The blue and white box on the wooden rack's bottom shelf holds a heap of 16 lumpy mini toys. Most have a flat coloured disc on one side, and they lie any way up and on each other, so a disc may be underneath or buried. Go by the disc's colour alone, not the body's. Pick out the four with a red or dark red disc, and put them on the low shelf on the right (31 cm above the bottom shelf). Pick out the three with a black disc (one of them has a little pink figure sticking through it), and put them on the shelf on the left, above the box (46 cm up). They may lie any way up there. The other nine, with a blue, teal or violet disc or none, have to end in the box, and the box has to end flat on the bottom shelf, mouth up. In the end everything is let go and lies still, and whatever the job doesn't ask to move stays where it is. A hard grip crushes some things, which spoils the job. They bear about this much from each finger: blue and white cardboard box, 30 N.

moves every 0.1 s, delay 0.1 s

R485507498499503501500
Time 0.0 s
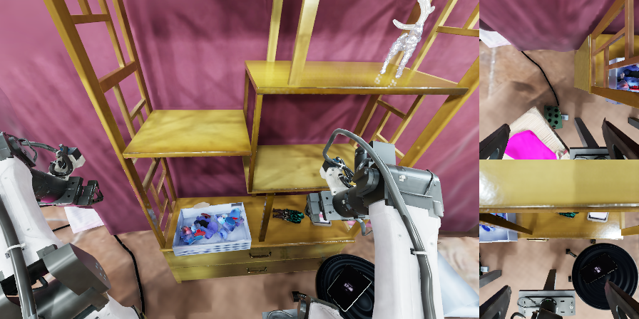C540 R560606322496588548600501507092 L396607329498589546600499508092

R470513496498507501500
R455522492496513503500
R452526489496521504500
R451530488496528505494
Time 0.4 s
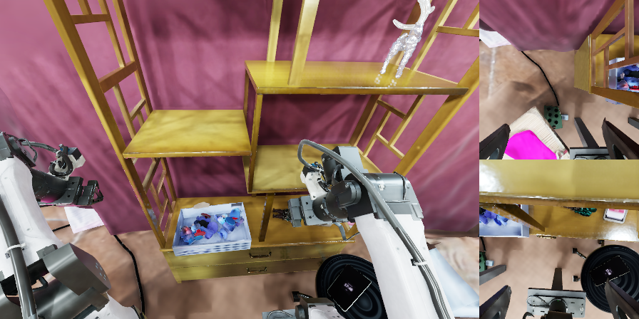C540 R546611321492589544599502513092 L396607329498589546600499508092

R452530489497532505494
R451529490500535504494
R449529492501536503500
R446530495503535503500
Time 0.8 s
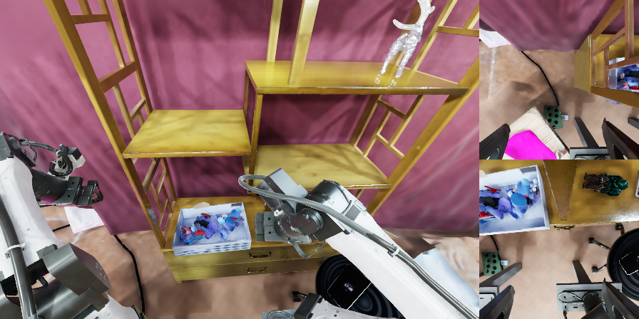C540 R525621314495592539600506499085 L396607329498589546600499508092

R445530498505534503500
R445533506505532502495
R445534513504530502495
R445530524502527503500
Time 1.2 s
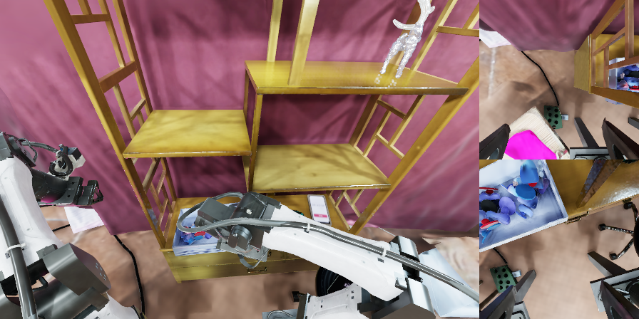C540 R505635312508592537596503473081 L396607329498589546600499508092

R443526531500523504500
R444521539497520506500
R445520543493517507500
R447516548489516509493
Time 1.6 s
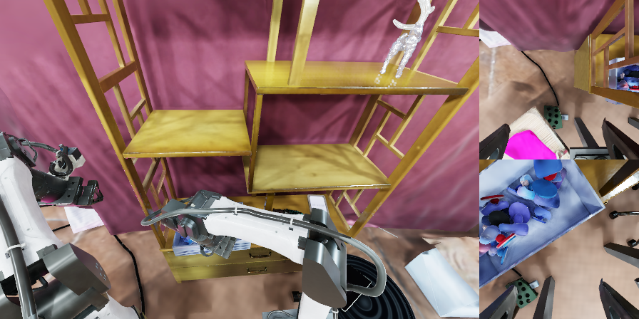C540 R486645322515594532588502453080 L396607329498589546600499508092

R449514548487514510493
R458511543486511512500
R465508538487509513500
R478513523490505509500
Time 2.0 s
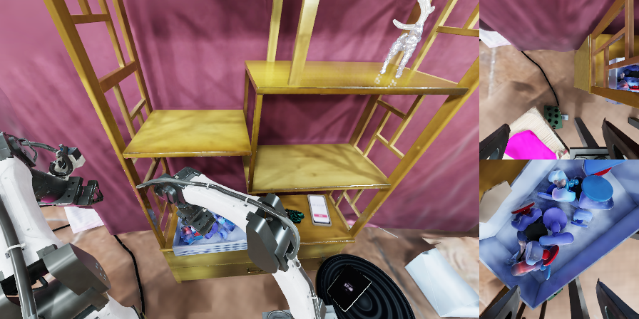C540 R470650339509598519580504440074 L396607329498589546600499508092

R487522511494502505500
R494519501496500502500
R498513498497499500500
R501509498497499499500
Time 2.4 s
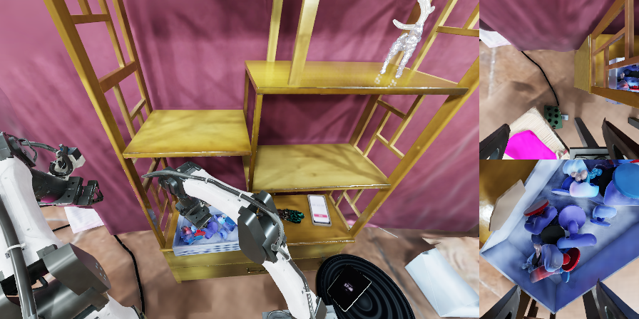C540 R466654344504599513577506436074 L396607329498589546600499508092

R501508499
R501508499
R501508499
R501506500
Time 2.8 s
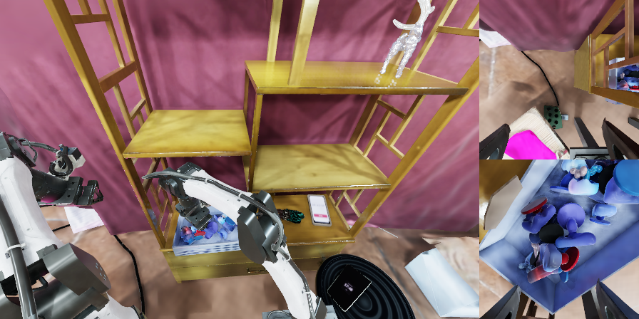C540 R466654343503599512577505437074 L396607329498589546600499508092

R501505501
R501504501
R501503501
hold
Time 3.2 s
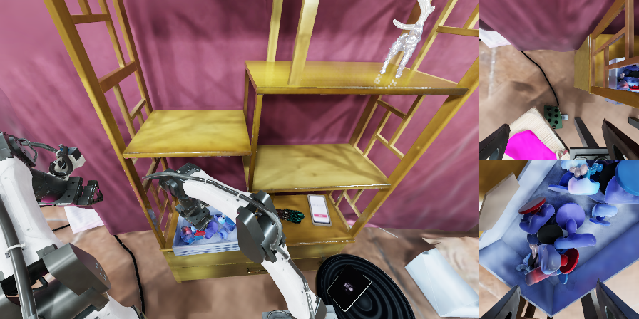C540 R466656343504599511578504437074 L396607329498589546600499508092

hold
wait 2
R500512499500501501500
R500525499500501503500
R502528498
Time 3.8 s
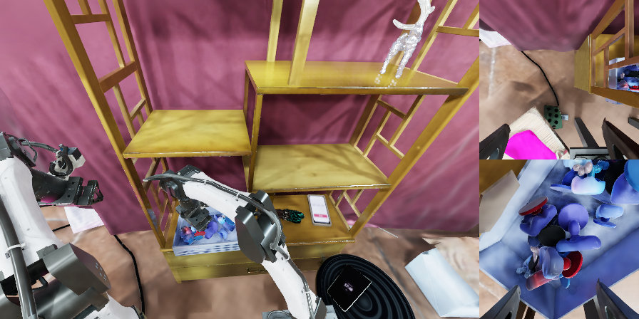C540 R466660344503599511578505437074 L396607329498589546600499508092

R503519499
R500508501501501503500
R500505501
R500501501
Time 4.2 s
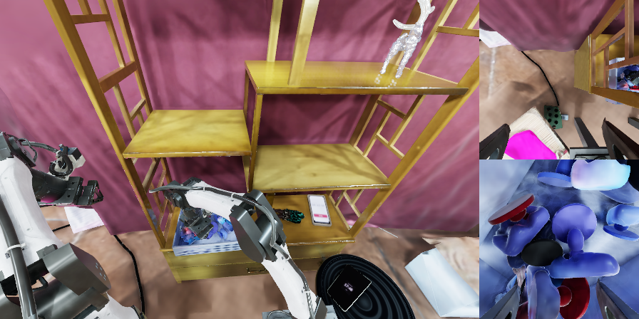C540 R467671344503599510577504436074 L396607329498589546600499508092

R500499501
R499496501
R499494501
R499493501
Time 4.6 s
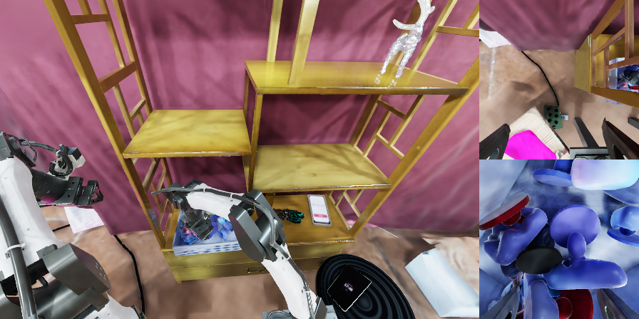C540 R467673344503599510577504436074 L396607329498589546600499508092

R499493501
R499493501
R499492501
R499493501
R499493501
R499493500
R499493500
R499493501
R499494501
R499496500
hold
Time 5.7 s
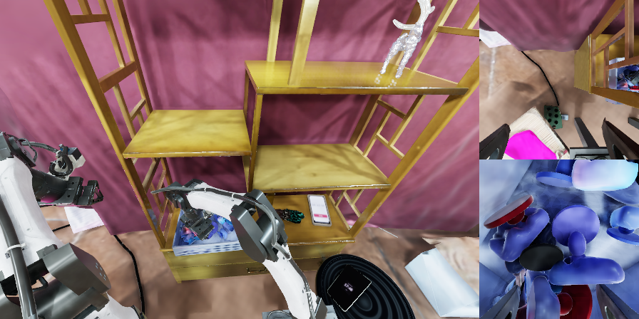C540 R467672344502599511577505436074 L396607329498589546600499508092

hold
R500500500501500500495
R500500500501500500495
R500500500500500499494
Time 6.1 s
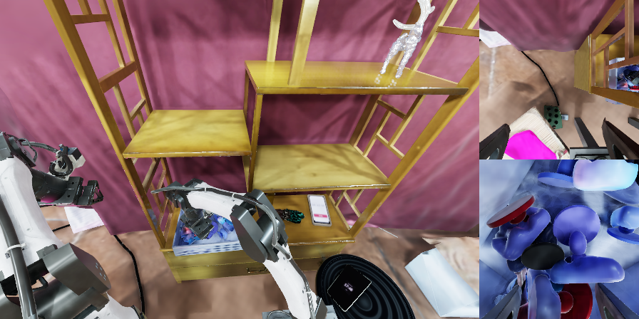C540 R466671344501599511577506436070 L396607329498589546600499508092

R500501500500500499494
R500501500500500499494
R499501501500500500494
R499501500500500500494
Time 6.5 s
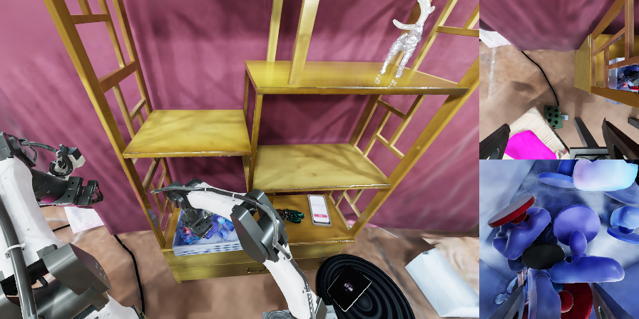C540 R466671344501599511577506436062 L396607329498589546600499508092

R500501500500500500494
R500501500500500499494
R500501500500500499494
R499501501501500500495
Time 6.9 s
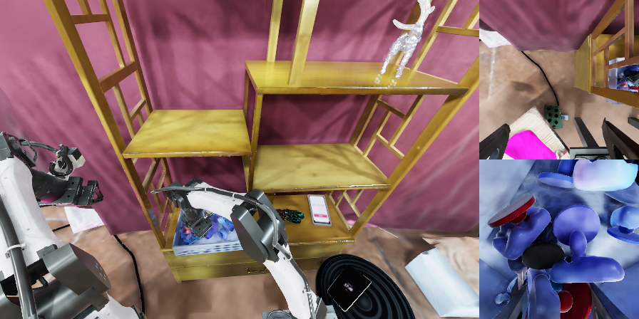C540 R466671344501599511577506436057 L396607329498589546600499508092

R499501501501500500495
R500501501500500500507
R499487502
R496473503502500501500
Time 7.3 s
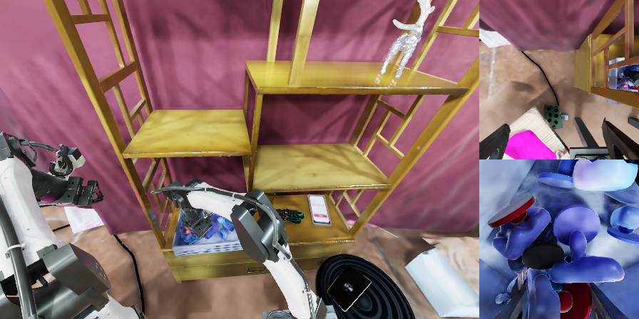C540 R467671344502599511577506436057 L396607329498589546600499508092

R494464505503500503500
R496463504502500502500
R498473503
R496484504503500502500
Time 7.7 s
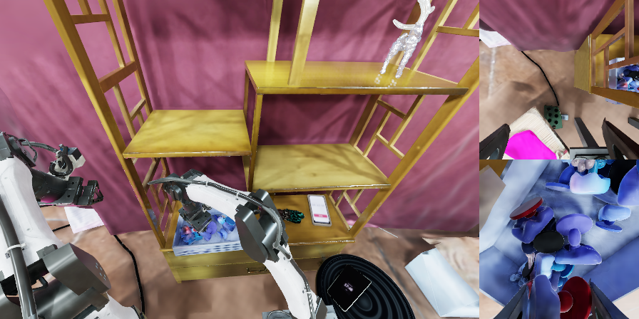C540 R466661344501599511577506436057 L396607329498589546600499508092

R498495502
R500496501
R500496502
R500496502
R500496502
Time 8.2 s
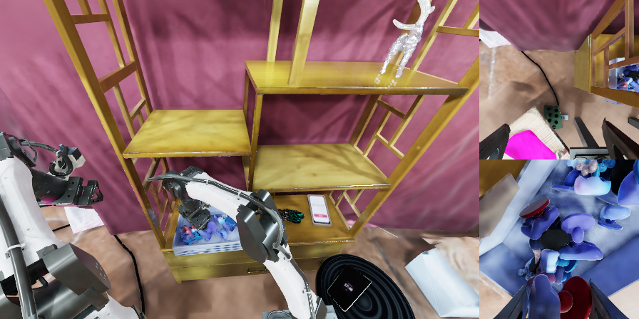C540 R466659345501599512577507436057 L396607329498589546600499508092

R499497501
R499498501
R500498501
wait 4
R505494489503496498500
R510489478506492495500
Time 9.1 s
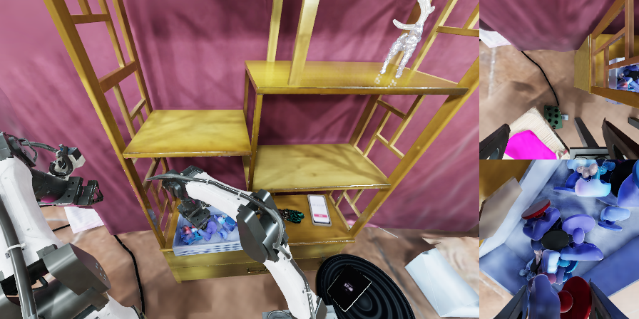C540 R466658345501599513577508436057 L396607329498589546600499508092

R524478467512486491500
R531471463518480489500
R541462465522477488500
R547456469523476488500
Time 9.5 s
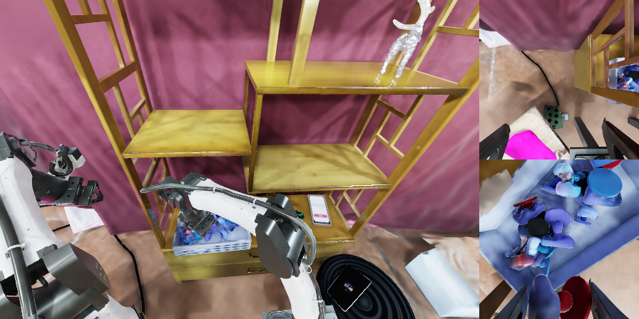C540 R473649334504596526585511449057 L396607329498589546600499508092

R552454472523475486500
R553454474522475485500
R553455477522474484500
R551455481522473484500
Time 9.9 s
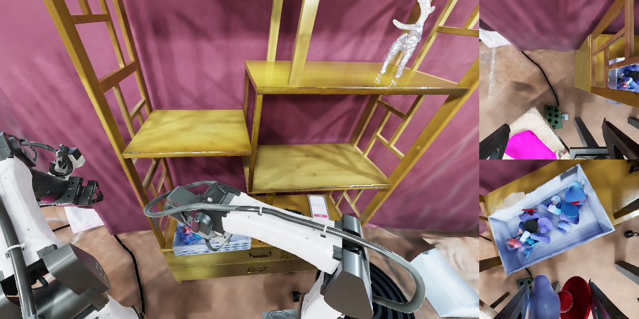C540 R489630323500587549596514475057 L396607329498589546600499508092

R556458493520476484500
R561462504517480484500
R563468514513484486500
R562473520510486487500
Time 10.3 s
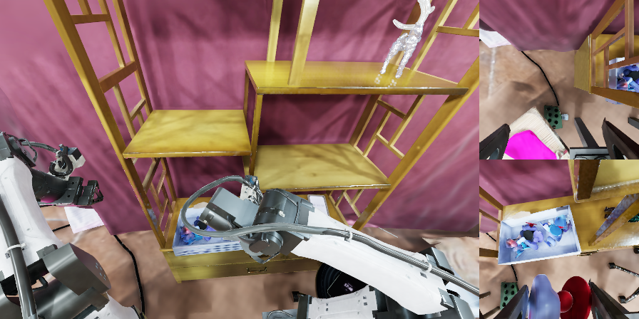C540 R508611320492574567599512498057 L396607329498589546600499508092

R554469530510485485500
R543466536509482482500
R523475553503478478500
R505488568498474476500
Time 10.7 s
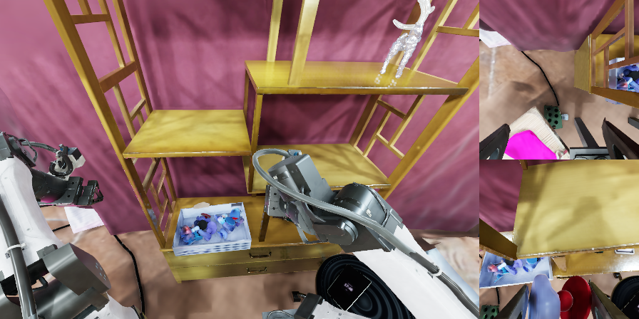C540 R531595330496562579600506501057 L396607329498589546600499508092

R496505577494473478500
R495516577493474482500
R497518563495477488500
R498516551497480492500
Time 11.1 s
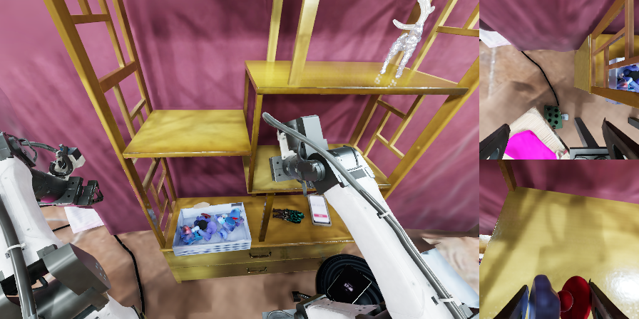C540 R537594355499565576598485514057 L396607329498589546600499508092

R495520533497484495500
R493528521496488497500
R491530513495491499500
R492534509494494500500
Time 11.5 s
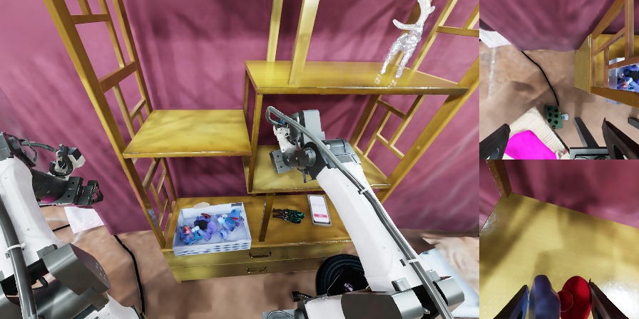C540 R538596365495564576595479524057 L396607329498589546600499508092

R493527507494495501500
R494523505494496501500
R495510502497496501526
R496502499499496502526
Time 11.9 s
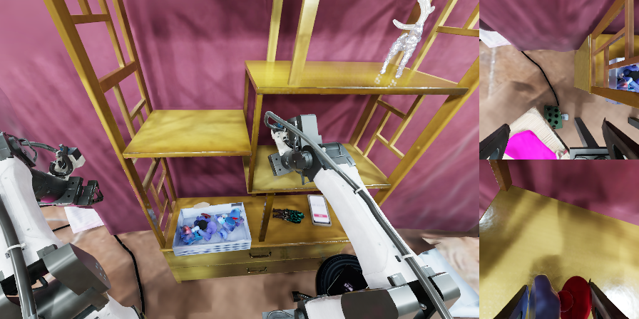C540 R538599366494565576594479526063 L396607329498589546600499508092

R496502499499497502513
R496503500499497502500
R495504501499497502500
R495506502498497501500
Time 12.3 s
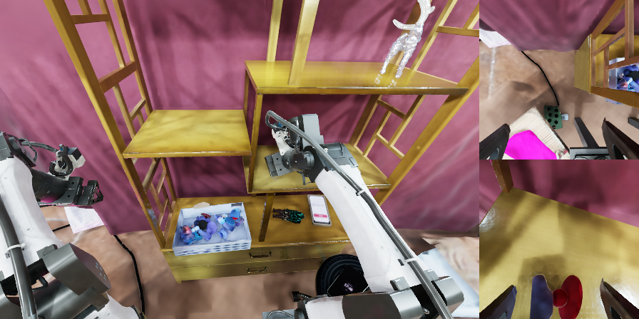C540 R538598366493564576594478526082 L396607329498589546600499508092

R495507502498497501500
R495507502498497501500
R495507502498497501500
R497507502498498501500
R498506502
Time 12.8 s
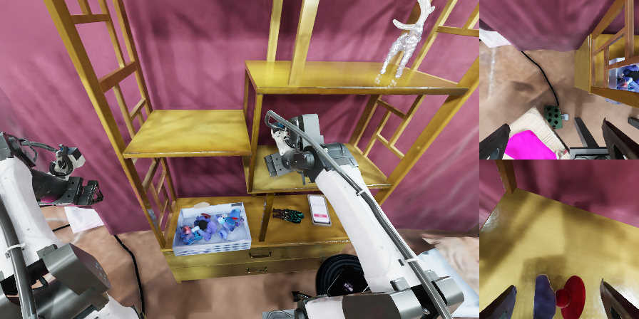C540 R537598366491564576594479528082 L396607329498589546600499508092

R499506502
R500506502
R500506502
R501505502
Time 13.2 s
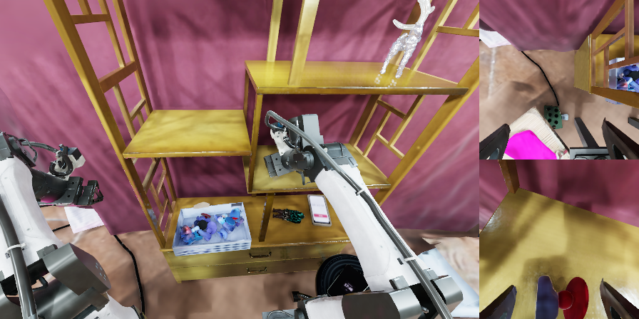C540 R536599366490565576594480529082 L396607329498589546600499508092

R501504501
R500502501
hold
hold
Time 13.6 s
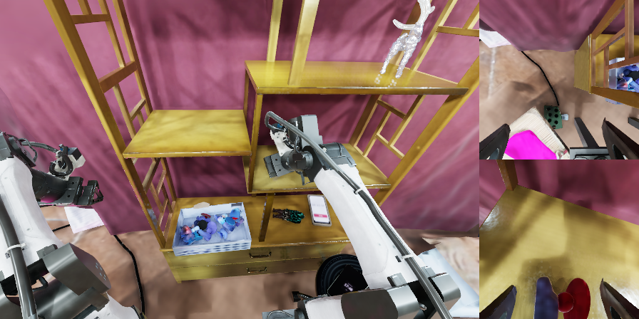C540 R537600366490565575594480529082 L396607329498589546600499508092

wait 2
R499478484502499501500 L511506487499506503495
R499457468504498502500 L521512474497513507495
R512458458506500504500 L535516459497522513492
R524464455510503506500 L541515450498527519494
R540478449510505509500 L548520453497532521492
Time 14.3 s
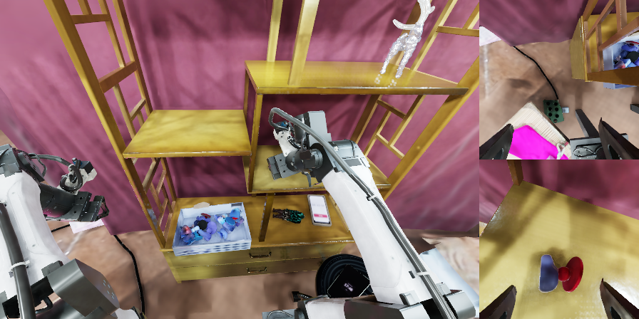C540 R539594358490565575594481529082 L404614320501591542600502495083

R550492448508506511500 L550526460495536522494
R549496450508506513500 L549532476492538520492
R542496452509504514500 L546533487490537519494
R528495458510501513500 L542535500488535518492
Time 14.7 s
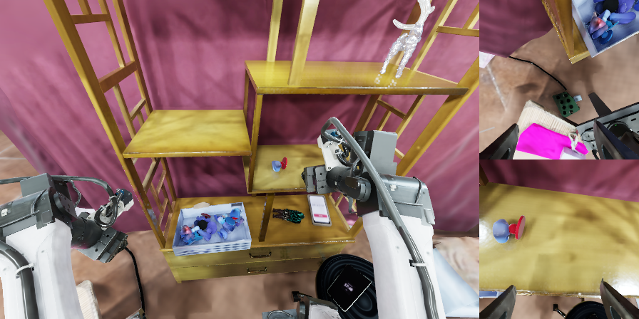C540 R562590341499557582599490509082 L424623308499592539588519457072

R517494465511498511500 L539537506488532518495
R499492480509493507500 L536541515488529519492
R488493493507490503500 L534544521488526520494
R484493499505491501500 L532541531487524521492
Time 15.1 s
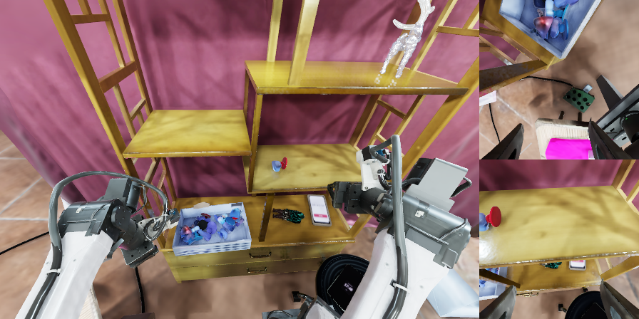C540 R572590330500550586600499500082 L441636312499596527555523420062

R489496498503494501500 L530537537488524522495
R492497497502497501500 L525526550490525521492
R493497497 L521514561492527520494
R494498498 L514504568496525516500
